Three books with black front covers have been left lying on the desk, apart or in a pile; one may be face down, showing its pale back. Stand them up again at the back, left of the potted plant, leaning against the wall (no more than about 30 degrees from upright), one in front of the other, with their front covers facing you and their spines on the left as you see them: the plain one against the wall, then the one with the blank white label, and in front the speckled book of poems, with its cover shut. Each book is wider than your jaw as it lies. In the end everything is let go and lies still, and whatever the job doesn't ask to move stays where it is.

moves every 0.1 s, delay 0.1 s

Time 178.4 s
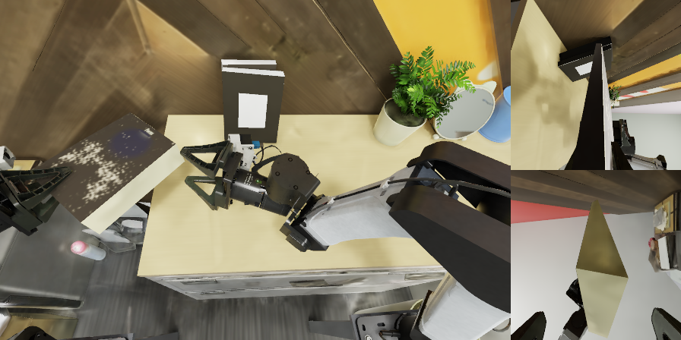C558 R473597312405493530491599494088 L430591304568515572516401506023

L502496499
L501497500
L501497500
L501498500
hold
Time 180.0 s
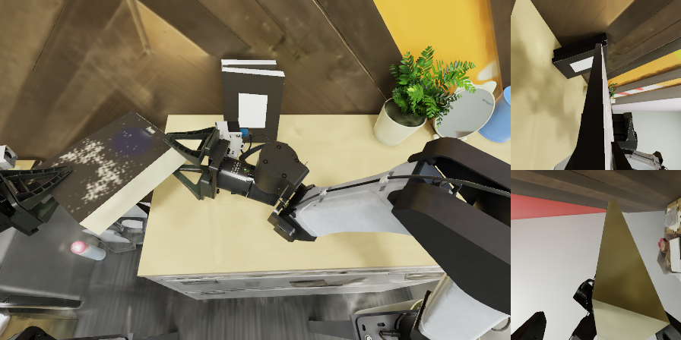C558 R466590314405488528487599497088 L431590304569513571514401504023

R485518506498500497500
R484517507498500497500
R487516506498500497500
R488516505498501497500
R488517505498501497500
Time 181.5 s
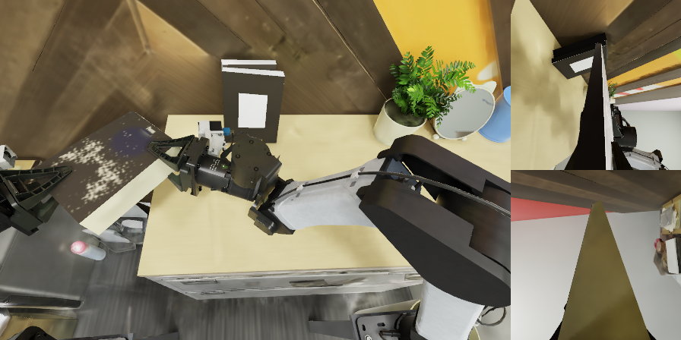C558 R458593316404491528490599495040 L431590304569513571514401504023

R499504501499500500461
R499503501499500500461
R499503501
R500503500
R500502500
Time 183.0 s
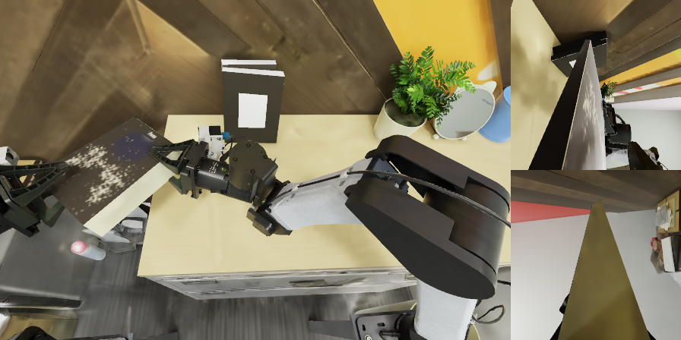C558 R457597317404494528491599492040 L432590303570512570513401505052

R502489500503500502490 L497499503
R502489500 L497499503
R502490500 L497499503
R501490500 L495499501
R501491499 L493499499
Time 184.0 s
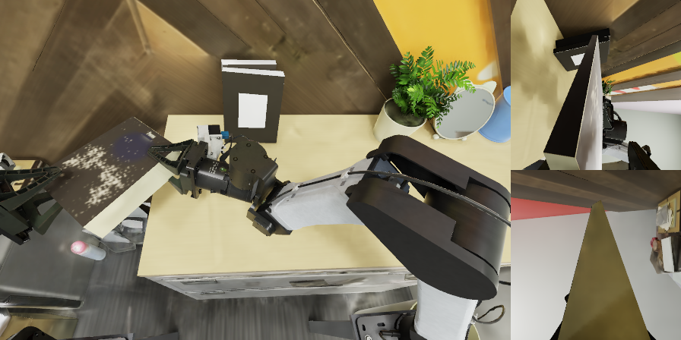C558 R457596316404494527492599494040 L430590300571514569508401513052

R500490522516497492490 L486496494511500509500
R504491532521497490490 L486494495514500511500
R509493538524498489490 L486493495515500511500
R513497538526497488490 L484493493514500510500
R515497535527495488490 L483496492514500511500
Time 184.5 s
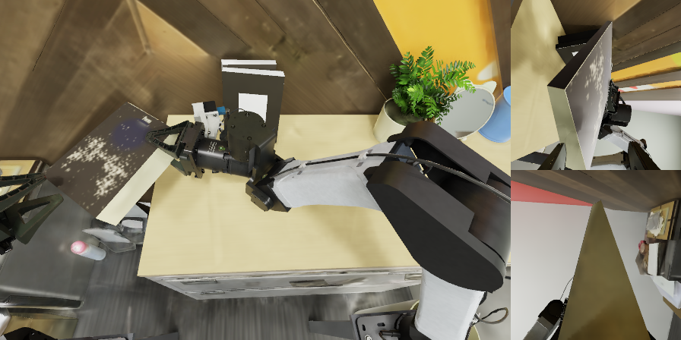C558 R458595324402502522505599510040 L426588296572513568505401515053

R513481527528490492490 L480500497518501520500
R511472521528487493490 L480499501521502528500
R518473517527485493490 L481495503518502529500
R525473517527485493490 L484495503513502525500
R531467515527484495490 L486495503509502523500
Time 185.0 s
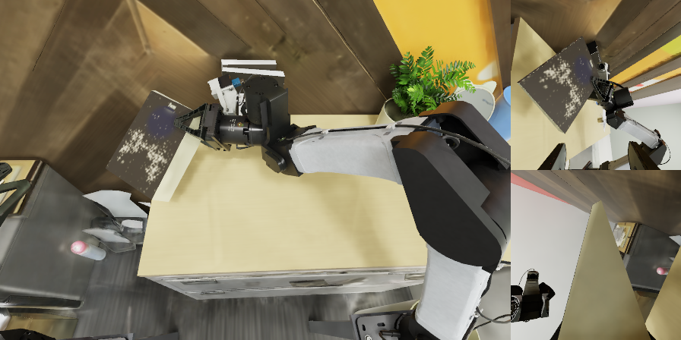C558 R468600338404519519525591534040 L418582299568511572525404491053

R533461513527484497490 L488494502506502522500
R524455505524485501490 L492497499503501516500
R524453501524484502490 L494495499501500515500
R528456500523483501490 L493494500501500515500
R525460497521483501490 L494492500499499514500
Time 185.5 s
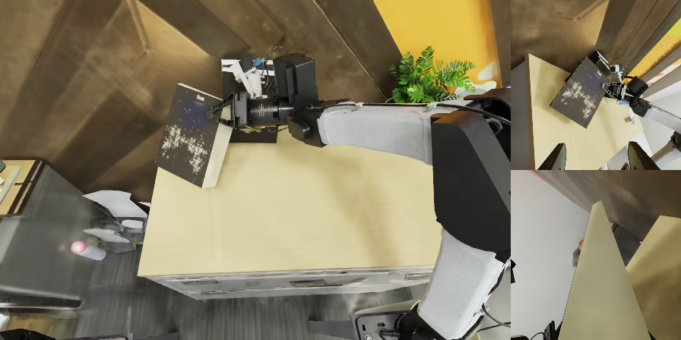C558 R483600346406530515533577554040 L413576302565516574548416476053

R529463501523483501490 L498488500498500514500
R532465503524483501490 L501484500497500515500
R527465500522483503490 L501487500496500513500
R527466502525482504490 L510490494491502513500
R528468503525480504490 L517493489486504513500
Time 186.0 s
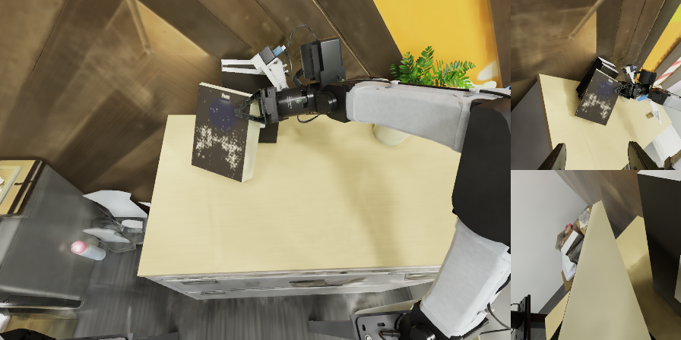C558 R498600351409539511535563570040 L412565304562523575565431468053

R519469500521482506490 L514499489486503511500
R516475503522482507490 L506499493491503515500
R513484502518482506490 L500500496493502515500
R511490501515482506490 L498500498495502515500
R505493502511485508490 L497507498494500511500
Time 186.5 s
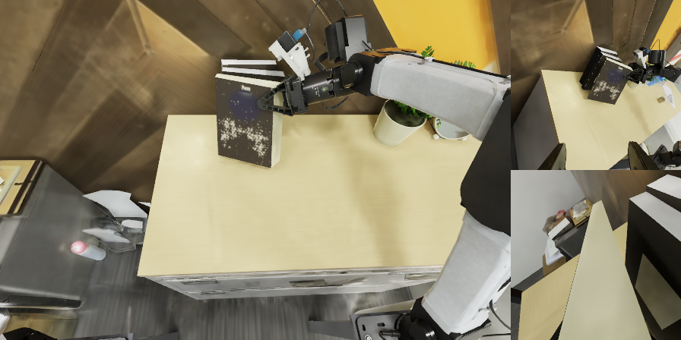C558 R509595354410543508528541587040 L416557302561536570573441466053

R504496502508486508490 L495509499494500509500
R503496499506487509490 L494509500494499507500
R502495500505487510490 L494506501496499508500
R502494500504488510490 L494508501496499506500
R501493500503489510490 L493508501496499506500
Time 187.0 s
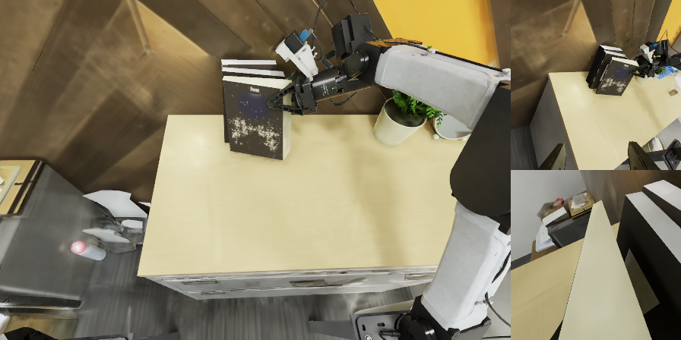C558 R514597357411545506521528594040 L416554303559540570578450464053

R498492498501491511490 L493510501495498505500
R498491497501491511490 L493510502496499505500
R498492497500491511490 L493510502496498505500
R499492498499491511490 L492508502496498506500
R497492498498492512490 L493510501495498505500
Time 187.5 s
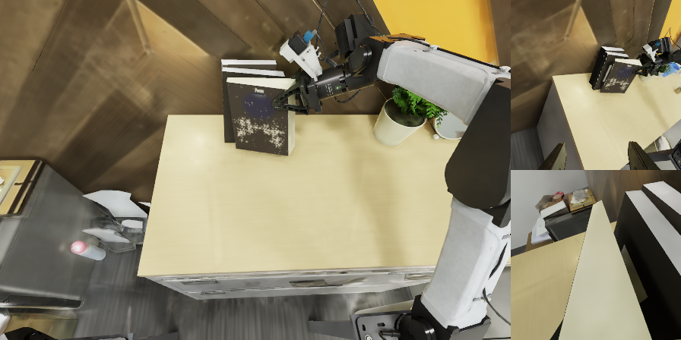C558 R516598358412546505517521596040 L416552303557541571580454462053

R495492497497493512490 L493511501495498503500
R494491495496493512490 L494514500494498502500
R493490495495494512490 L494514500494498502500
R493490495494494512490 L494514500494498502500
R493490495494494512490 L494514500494498502500
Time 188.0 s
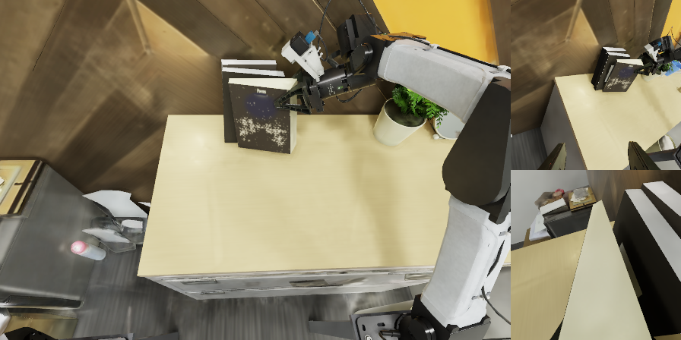C558 R517598359411546505515518597040 L416551303556542571581456462053

R494491494494495511490 L495512500495498501500
R494490493496495510490 L496510500496499500500
R495488493497496509490 L498507500497499499500
R496489494498497508490 L499506500
R497491495498498506490 L500504500
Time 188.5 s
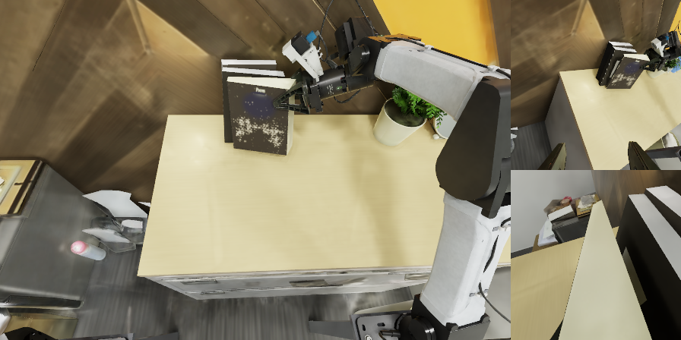C558 R516598358409541501510522597040 L414554304554546570583457464053

R498494497498499504490
R499497498
hold
hold
hold
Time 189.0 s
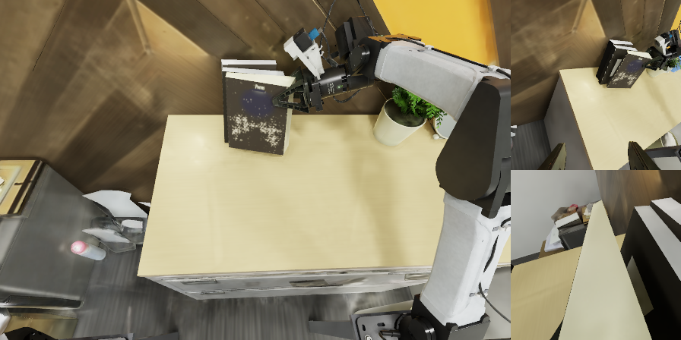C558 R515596358407536499508524597040 L414555303554547570583456465053

hold
R499506503
R497511507500501498490
R497512507
R497516507
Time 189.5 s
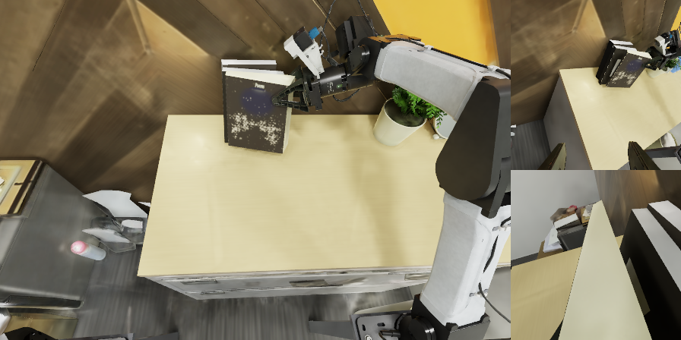C558 R515596359407536499508523597040 L414555304554547570583456465053

R498516508
R498514508
R498513507
R498511507
R498509506
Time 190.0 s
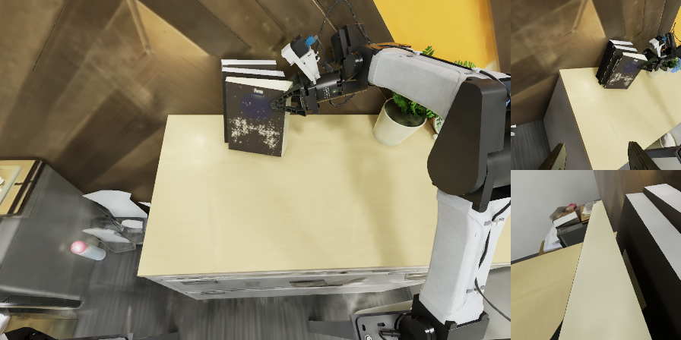C558 R515601360407536499508525596040 L414555304554547570583456465053

R498510505
R499512505
R499511504
R499509503
R499508503
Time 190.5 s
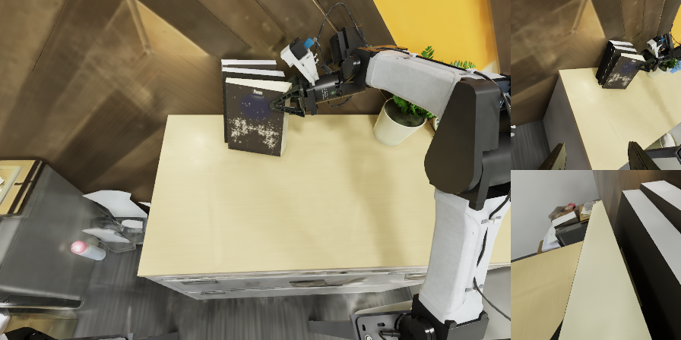C558 R514602361407536499508524597040 L414555304554546570583456465053

R499508502
R499508502
R499508502
R499508502
R499507502
R500507502
R501507502
R501507502
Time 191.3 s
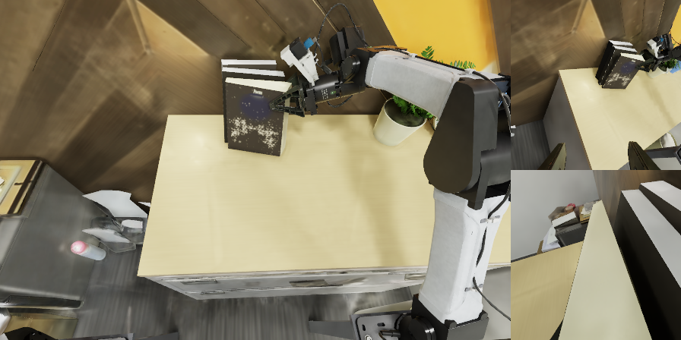C558 R514602361407535499508524597040 L414555304554546570583456465053

R501507502
R501506502
R501506502
R501506502
R501506501
R502506501
R502506501
R501506501
R501506501
R501506501
R502505501
R501505501
R501505501
R501505501
R501505501
R501504500
R501504501
R501504501
R501504500
R501504500
R501504500
R501504500500500499514
R501504500
R500504500
R497494496498498504490
R497491495498498505490
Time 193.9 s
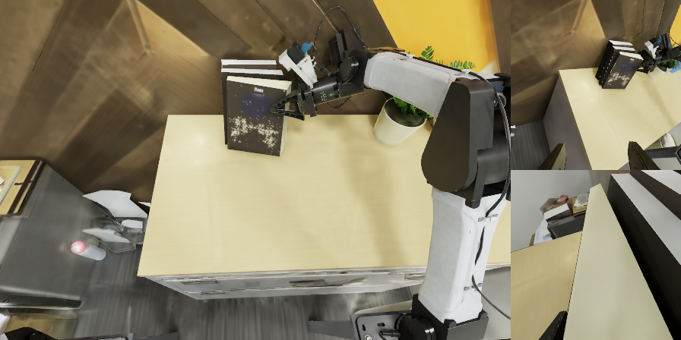C558 R515606363409541502512521597050 L414555304554546570583456465053

R497490495498498505494
R497490495498498505500
R497490495498498505500
R498491496499498505500
R498492497499499504505
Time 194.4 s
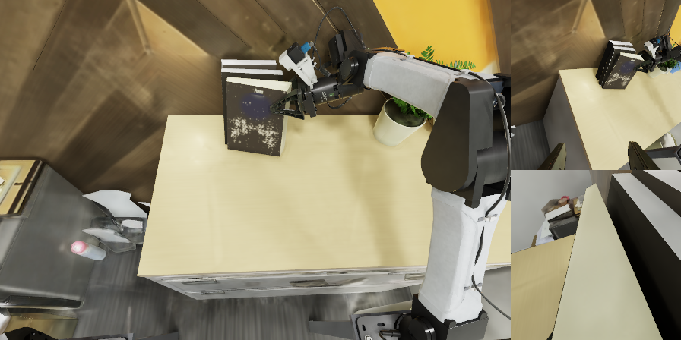C558 R515606362408540501511523597043 L414555304554546570583456465053

R498494498499499503505
R499497498
R500498499
hold
hold
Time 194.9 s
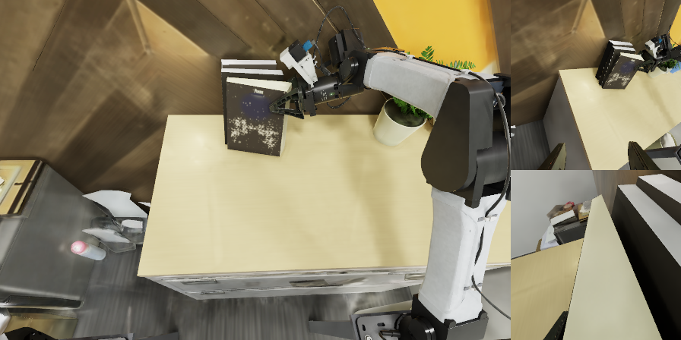C558 R514604362407536499508524597048 L414555304554546570583456465053

R501500500500500499507
R501500500500500499507
hold
hold
hold
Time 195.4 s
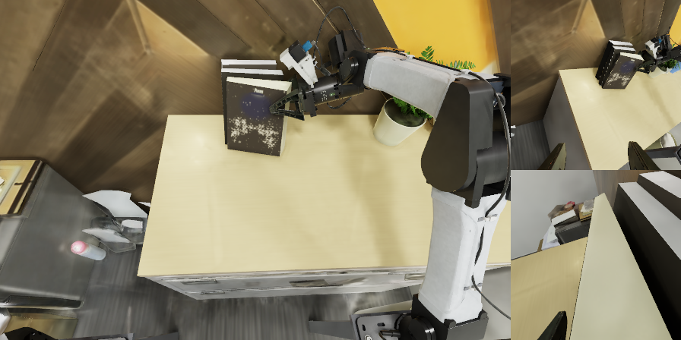C558 R515604361407537499508525596054 L414555304554546570583456465053

R500499502
R504497503502502499508
R509495505502504499508
R513493503502504499508
R517492499501504499505
R522490500500503499512
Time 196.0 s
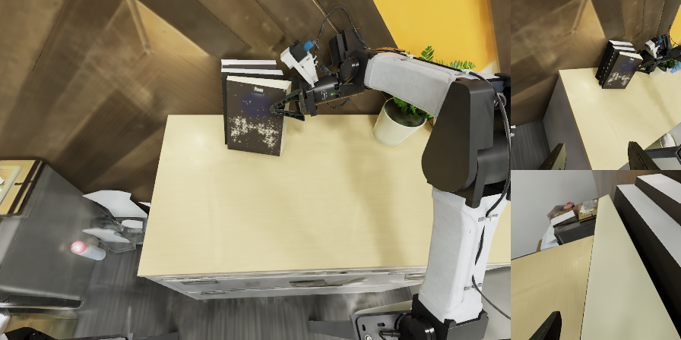C558 R515604362407536499509525597064 L414555304554546570583456465053

R526488502501503499510
R522485506505502499505
R518481511508501500500
R520479509508500500500
R523480506507500501500
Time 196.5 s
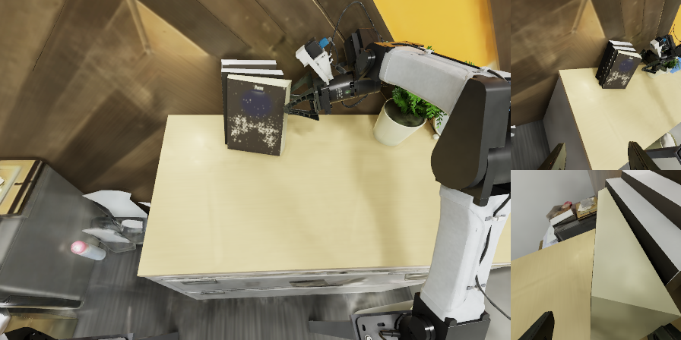C558 R523602362407538501513529595075 L414555304554546570583456465053

R523480493506502501500
R521478481505505501500
R518468466504508501500
R516454461503510501500
R511446462500512500500
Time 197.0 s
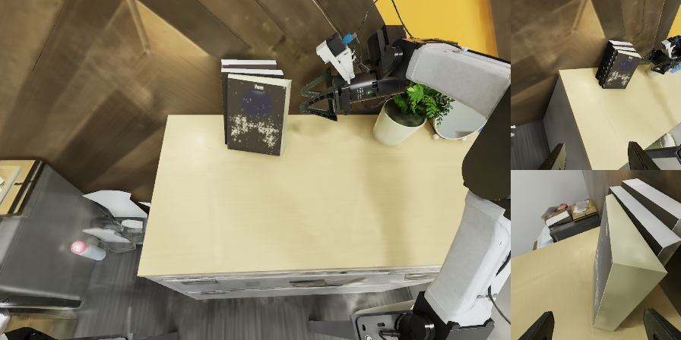C558 R532595357407537508518523596075 L414555304554546570583456465053

R506448465498514499500
R504463471496513499500
R504475476493512499500
R503492486493509499500
R502502493494506499500
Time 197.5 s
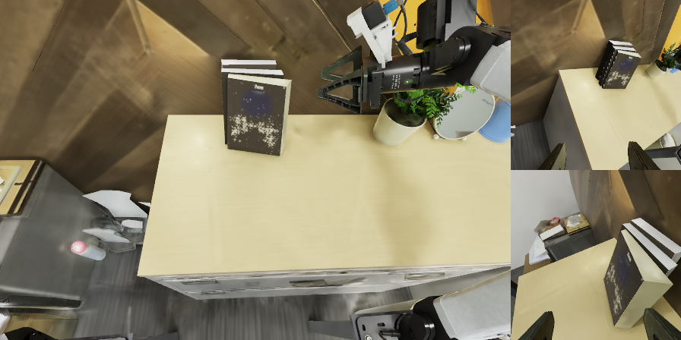C558 R534574345409535521529519594075 L414555304554546570583456465052

R501507497495504499500
R500506497496503499500
R500504497498502499500
R500504497
R500502497
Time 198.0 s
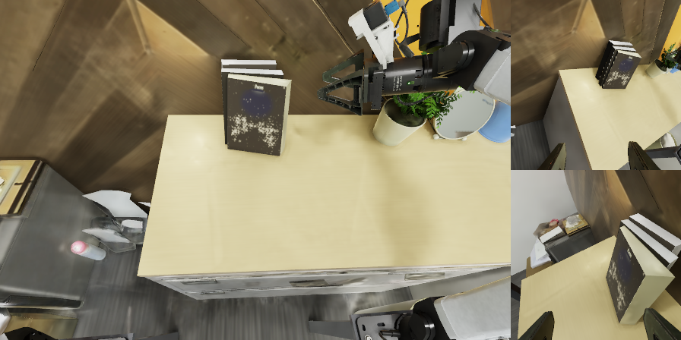C558 R534576344410536523533524591075 L414555304554546570583456465052

R499499498
R499498498
hold
hold
hold
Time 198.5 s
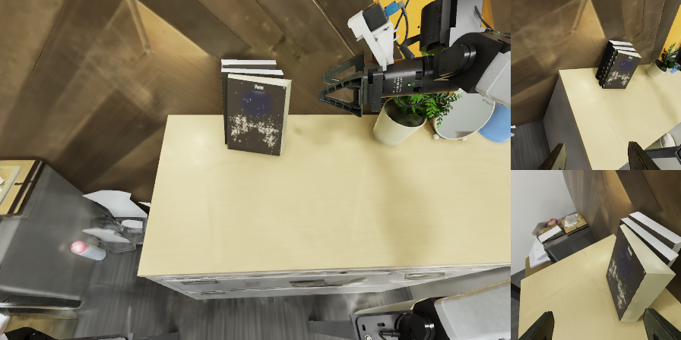C558 R534576343410537524534524591075 L414555304554546570583456465052

hold
hold
hold
hold
hold
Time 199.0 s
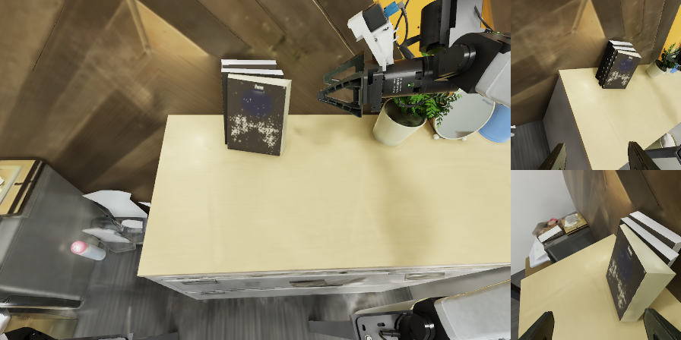C558 R534576343410537524534524591075 L414555304554546570583456465052

hold
hold
hold
hold
hold
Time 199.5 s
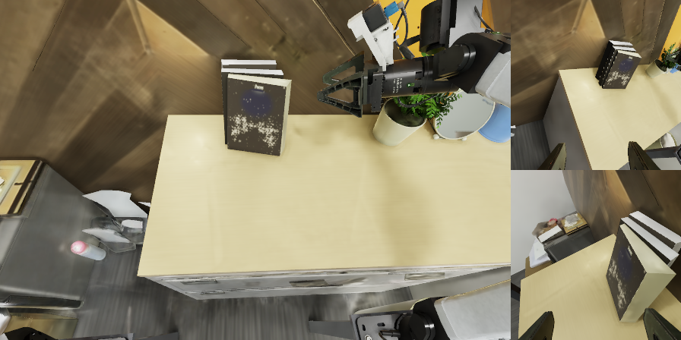C558 R534576343410537524534524591075 L414555304554546570583456465052

done
